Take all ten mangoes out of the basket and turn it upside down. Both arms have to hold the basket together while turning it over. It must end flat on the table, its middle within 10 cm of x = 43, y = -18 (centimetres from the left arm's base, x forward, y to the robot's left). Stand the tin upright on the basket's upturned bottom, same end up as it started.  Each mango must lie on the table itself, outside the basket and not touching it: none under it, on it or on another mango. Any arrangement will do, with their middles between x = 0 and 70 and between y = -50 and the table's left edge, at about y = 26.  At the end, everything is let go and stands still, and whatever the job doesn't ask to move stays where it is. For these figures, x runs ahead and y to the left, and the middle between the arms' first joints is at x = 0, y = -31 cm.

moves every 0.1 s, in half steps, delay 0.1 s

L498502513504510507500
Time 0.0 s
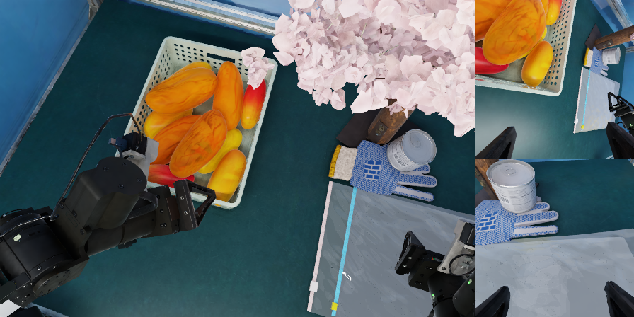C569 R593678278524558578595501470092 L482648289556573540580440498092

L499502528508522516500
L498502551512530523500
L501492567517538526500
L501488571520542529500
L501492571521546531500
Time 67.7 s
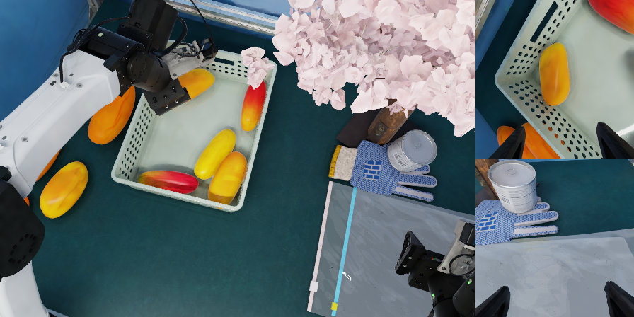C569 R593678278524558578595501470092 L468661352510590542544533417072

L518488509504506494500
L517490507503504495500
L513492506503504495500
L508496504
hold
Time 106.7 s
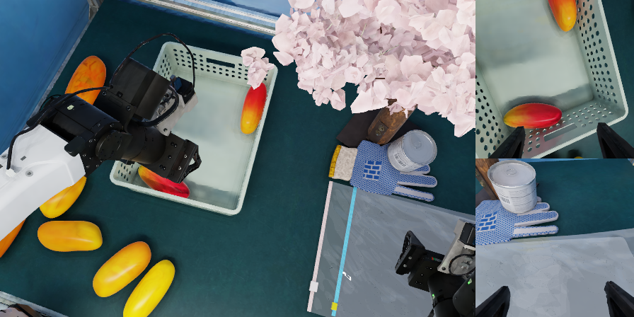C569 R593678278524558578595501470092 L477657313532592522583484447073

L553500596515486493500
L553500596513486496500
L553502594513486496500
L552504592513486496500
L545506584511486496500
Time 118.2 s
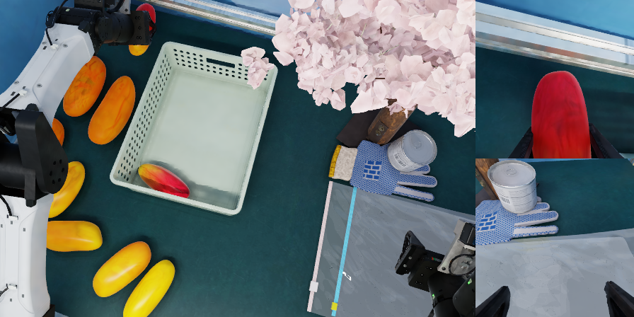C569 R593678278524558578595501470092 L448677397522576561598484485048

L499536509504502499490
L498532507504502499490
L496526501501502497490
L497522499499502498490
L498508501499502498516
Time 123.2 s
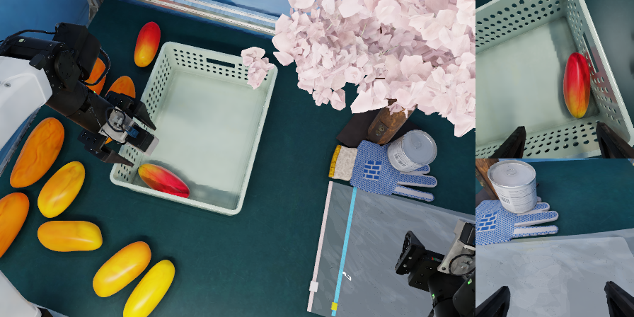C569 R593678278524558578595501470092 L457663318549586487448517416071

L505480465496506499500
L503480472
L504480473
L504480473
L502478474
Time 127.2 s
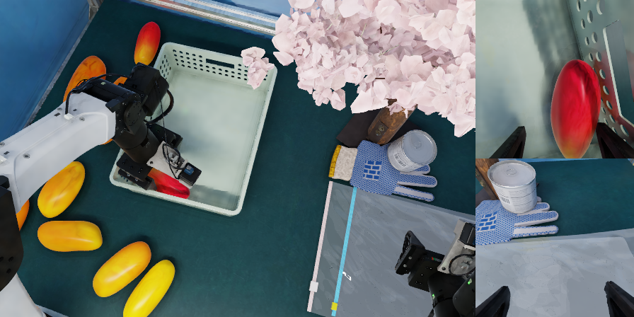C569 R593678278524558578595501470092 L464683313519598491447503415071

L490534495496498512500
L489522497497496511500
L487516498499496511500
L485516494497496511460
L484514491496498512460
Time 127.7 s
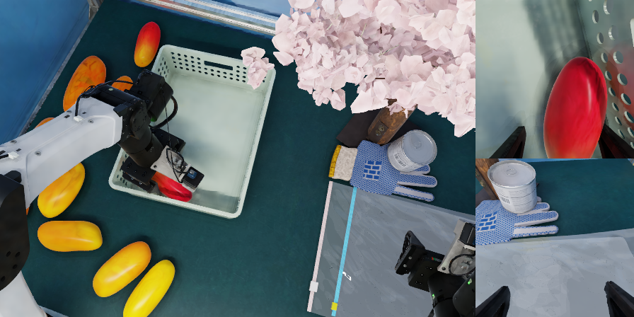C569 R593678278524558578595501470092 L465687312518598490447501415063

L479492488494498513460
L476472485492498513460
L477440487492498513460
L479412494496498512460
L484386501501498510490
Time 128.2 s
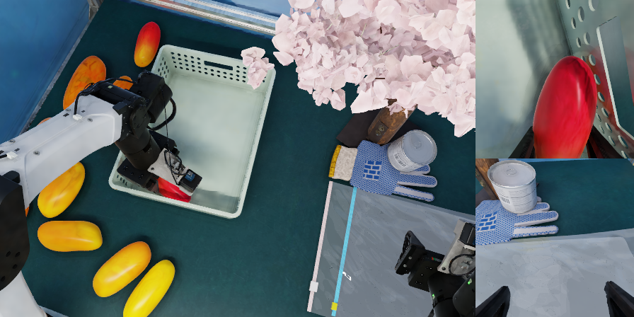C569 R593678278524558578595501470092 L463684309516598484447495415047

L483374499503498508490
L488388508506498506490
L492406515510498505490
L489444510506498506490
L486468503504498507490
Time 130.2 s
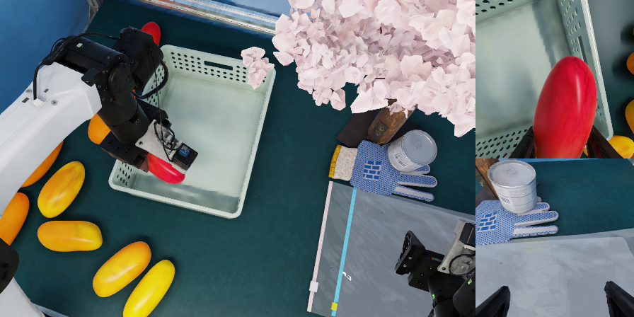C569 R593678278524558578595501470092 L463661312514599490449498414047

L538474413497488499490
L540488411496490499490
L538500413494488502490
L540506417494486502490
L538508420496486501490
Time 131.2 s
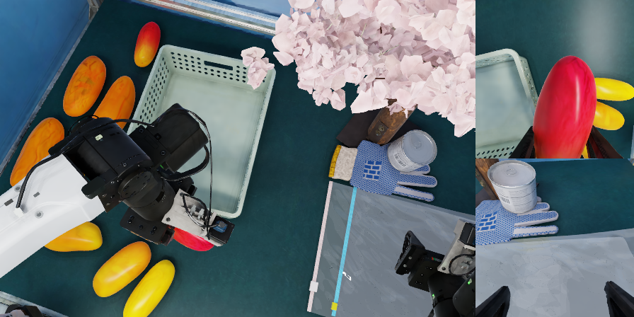C569 R593678278524558578595501470092 L477654280515599492457499410047

L546520430501486497490
L547528432503488497490
L550536435504490494490
L553542438504492492490
L550558447503494491490
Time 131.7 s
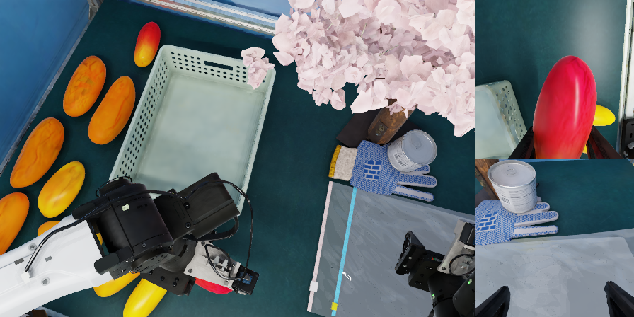C569 R593678278524558578595501470092 L485657264516599493459500409047

L547570459503496491490
L542578467505498490490
L538582475505500490490
L533588478504500492490
L528588484503500495490
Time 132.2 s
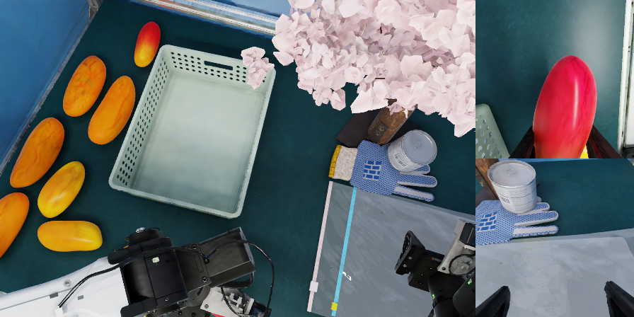C569 R593678278524558578595501470092 L489669254518598493459501409047

L520590489501502497490
L512592492500504500490
L504582494501504502490
L500572494501504504490
L500550494501504504490
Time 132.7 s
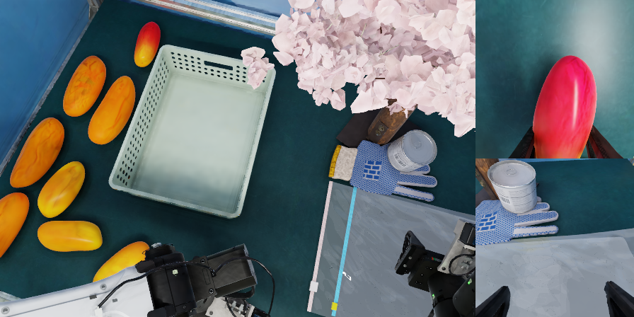C569 R593678278524558578595501470092 L490683252516598493459500409047

L498534494
L494524494499502504516
L489520491498502507516
L480504490497502511515
L471488489496502514500
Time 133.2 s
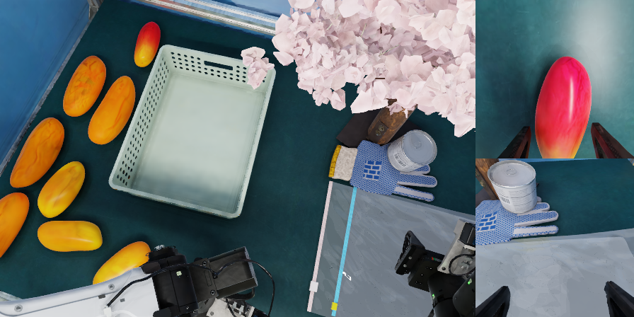C569 R593678278524558578595501470092 L489686252515599493459499409061

L472454491496502514500
L477424493499502509500
L482398516499494503500
L477392537500486500500
L474418561500480500500
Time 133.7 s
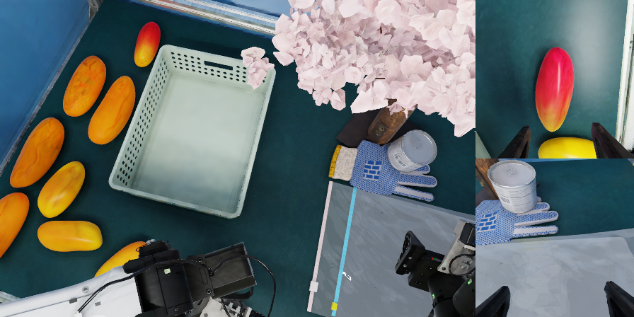C569 R593678278524558578595501470092 L487672252513599492461498408061

L473446570500480500500
L477468571497482499500
L488484553497488499500
L493488555499482496500
L493496559498472494500
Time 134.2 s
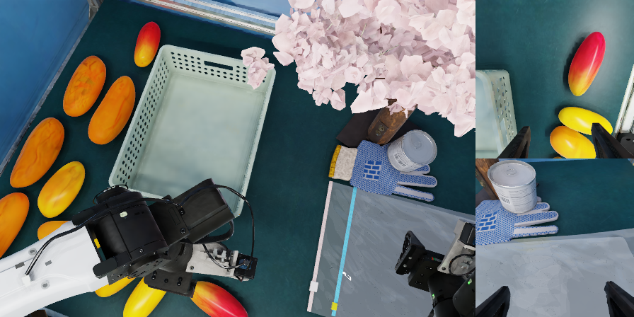C569 R593678278524558578595501470092 L483660267517598497478501402061

L489500573497462492500
L488502582497454492500
L493504587497454491495
L496506590499454490495
L503510571497466491500
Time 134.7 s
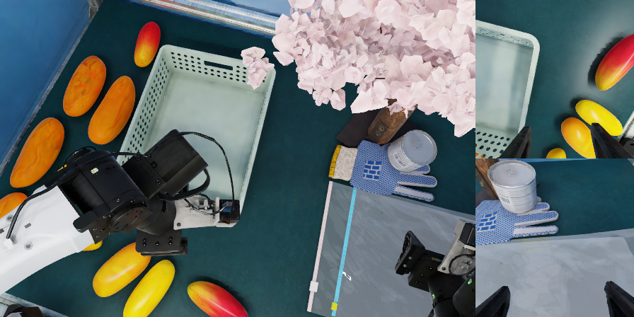C569 R593678278524558578595501470092 L478657282520598502505501400059

L501512571497466491500
L501510578499464490500
L501512571499468490500
L500512576499466490495
L498512581499464490495
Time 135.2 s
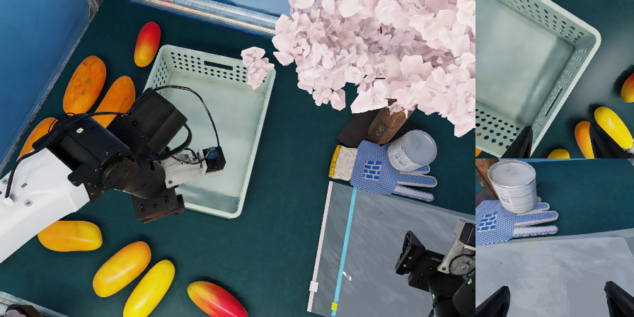C569 R593678278524558578595501470092 L474657295521597507530501404056

L500510574499470492500
L497512579499466492500
L496512583499464492500
L498514575499468492500
L494516582501466491495
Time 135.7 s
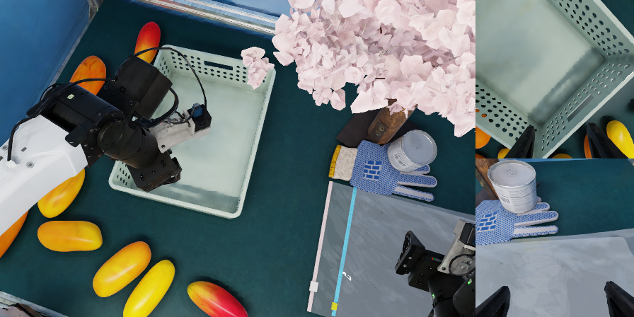C569 R593678278524558578595501470092 L470657309522597512551499414053

L491516585501464491495
L494514578502468493500
L493514585502464493500
L489516588500462494500
L491516579500468494500
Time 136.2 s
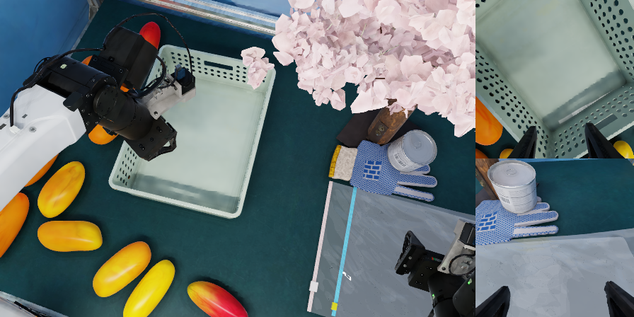C569 R593678278524558578595501470092 L467657322522596517568497427048

L484520584501464496500
L482520584501460496500
L488518571501468496500
L481522574499460496494
L477524577497456497494
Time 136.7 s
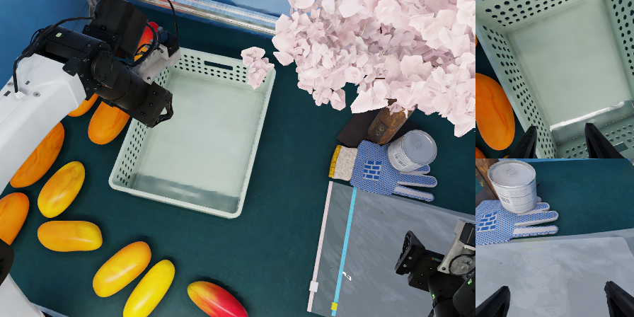C569 R593678278524558578595501470092 L464657336522595523583494444047

L474526591495452497500
L469530589494456500500
L469534576490462501500
L476534548491474503500
L484530539494482502500
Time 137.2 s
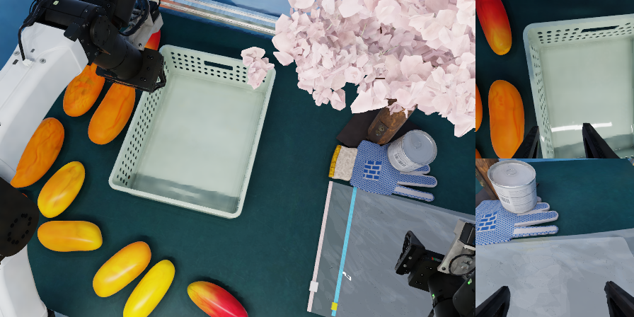C569 R593678278524558578595501470092 L460656351518595527594491467043

L488530534497488503500
L490526539499490503500
L490530539501492502500
L489532535499492503500
L489532531499494503500
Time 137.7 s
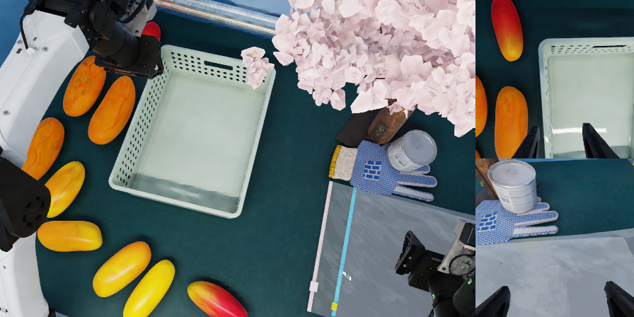C569 R593678278524558578595501470092 L458656356517594528596490474043

L492530534499494503500
L494532532
L493532530499496504500
L492534522
L492534515
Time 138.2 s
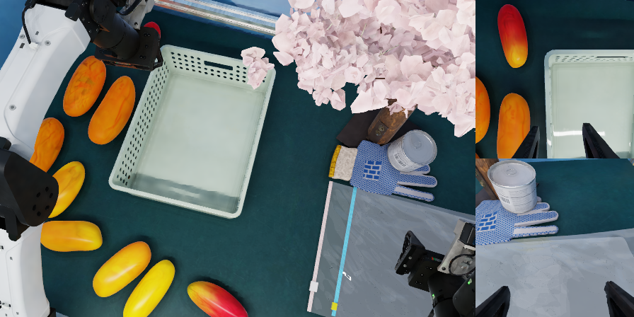C569 R593678278524558578595501470092 L458656360517594529597490476043

L493532517
L493532517
L495532516
L495534516
L495530516
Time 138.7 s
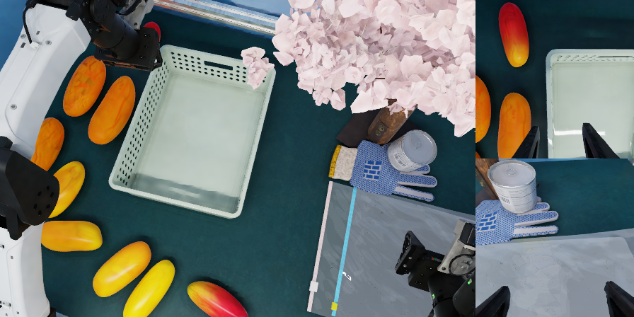C569 R593678278524558578595501470092 L458657360516594529597490477043

L498520513
L499504511
L502492506
L501494504
L502494499
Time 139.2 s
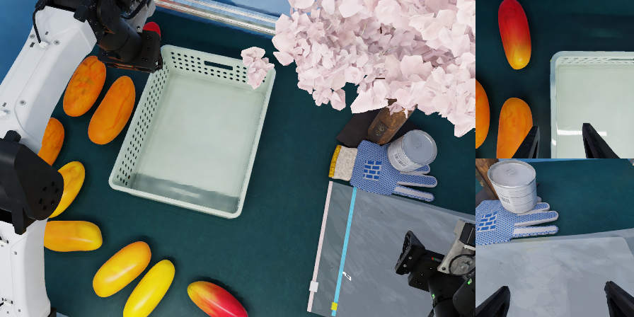C569 R593678278524558578595501470092 L457661362515595528597492477043

L501496497
L501496497
L501496497
L501496497
L501496497
L501496497
L499496498
L501496497
L501496497
L501496497
L499496498
L499496498
L501496497
L501496497
hold
R490488478492502503500 L506516517504498499500
R480476458485504505500 L511536534508498497500
R468454449489504504500 L511550540508498497500
R458444451492504503500 L513568538
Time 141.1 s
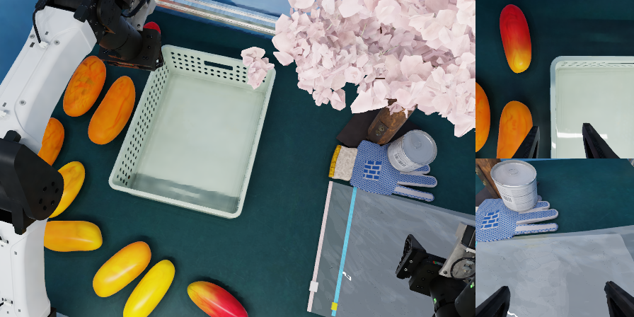C569 R592674275524560577595501470092 L457660364516594531597492477043

R456446451492504503500 L511586532
R469466458491504503500 L508584525
R463468466491506503500 L508584518494498500500
R451468474491506503500 L508582512494498500500
R438456479492506503500 L508584510494498500500
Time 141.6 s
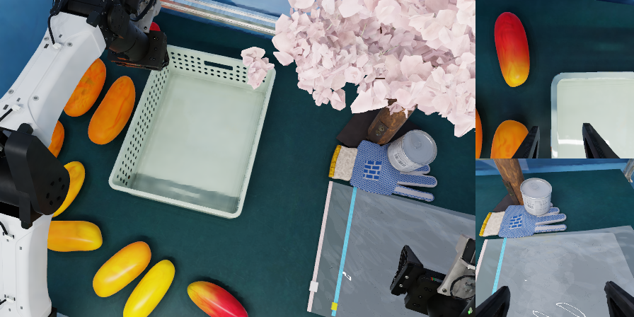C569 R583663269523559577596501471092 L459667368516593533597491477043

R460462482496508501500 L507576508494500500500
R465472495494514502489 L506566504492500503491
R456486506491514503489 L504556501492500503491
R437484521489514506494 L503550497492500503495
R459484516493514504500 L503548497492500503500
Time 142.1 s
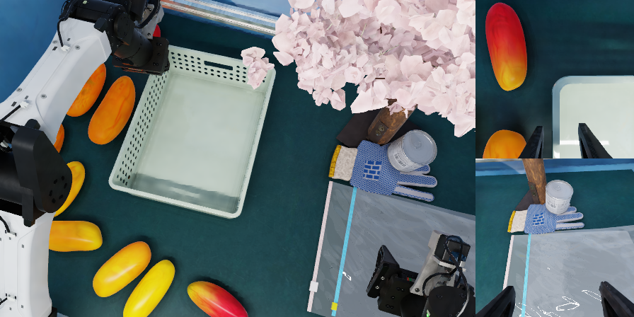C569 R569657269520562576596502473081 L459672369516593532597491478034

R467488522495516504491 L503548497492500503465
R463496527495516504491 L503548497492500503465
R446496541493514504495 L503548497492500503486
R456494534495510504500 L501548496492498503500
R460492532497512503491 L499546498492500503500
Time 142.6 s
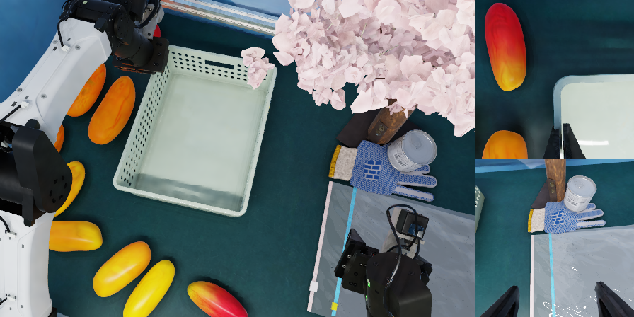C569 R556656276519566573596504471073 L459672369516593532597491478003

R458496533494510502491 L500544500494500502500
R441500543492508503495 L501544502
R456500532494508500500 L503544501
R458500531494508500490 L504542494
R456500532494506500490 L506540485496504501497
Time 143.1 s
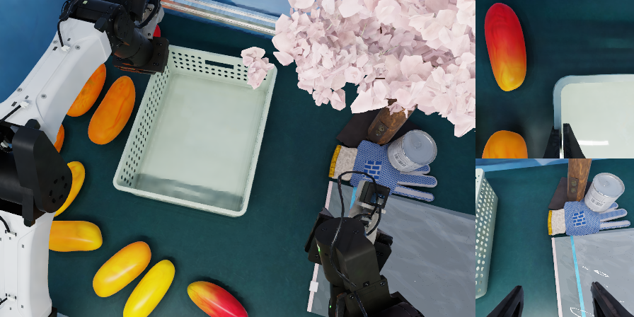C569 R545656284518569570595506470062 L459672369516593532597491478003

R441500543492504501495 L508538478
R456502532493504498500 L508538478496504501497
R459506535491504499491 L511536465492506503497
R460506539491504497491 L514534449489510504497
R450506553489502497495 L518532435487512504497
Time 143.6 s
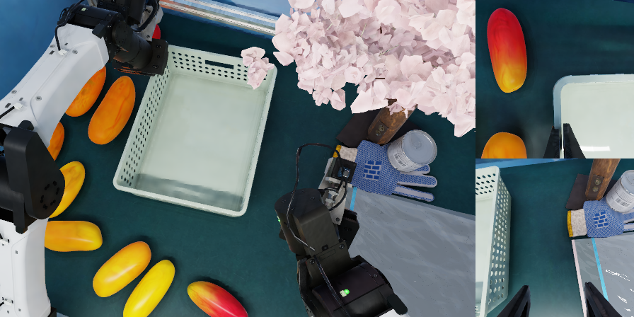C569 R534656293516572568595508470049 L459672369518591537597491477003

R460508539491502497500 L516532435485512505497
R469510540491502497500 L517530431483512506497
R472514547491502497500 L516530429481514506497
R465514566491500497500 L514528423479514507497
R474516549491500497500 L512528429479514507497
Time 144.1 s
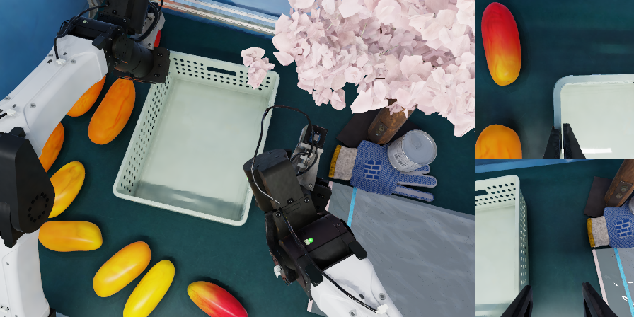C569 R525656305515573566595508470046 L460672365518590539597491476003

R482518548491500497500 L509528438479512507497
R489518550491500497500 L507528445479510507497
R487516563491500499500 L505528446479510507497
R493522555491500497500 L505530446479510507497
R501522542491500497500 L505530446479510507497
